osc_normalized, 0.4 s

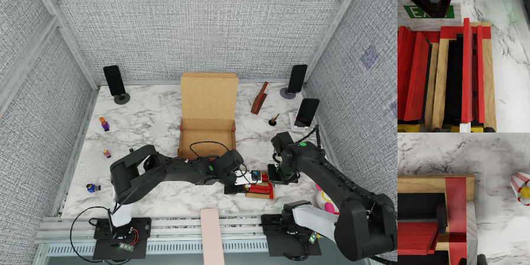R 147 -275 50, 0 1 -100, -12 -99 -1, 6. L 134 -155 43, -7 -70 -71, -99 12 -2, 32. Camera -144 30 856, 55 -1 -84, -2 -100 0

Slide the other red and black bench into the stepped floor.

[0.000, 0.000, 0.000, 0.000, 0.000, 0.000, 1.00, -0.011, 0.084, 0.201, 0.014, 0.002, 0.000, 0.37]
